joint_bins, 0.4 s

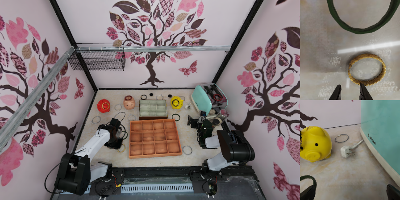R joints -2 90 13 61 -3 7, 366 -309 82, 96 2 -29, -2 -99 -12, 95. L joints -13 70 38 -59 1 -2, 161 270 40, -2 0 -100, -16 -99 0, 26. Camera -123 47 883, 64 -1 -77, -1 -100 0

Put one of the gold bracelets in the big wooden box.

128 128 128 128 128 128 255 119 129 128 131 131 107 67
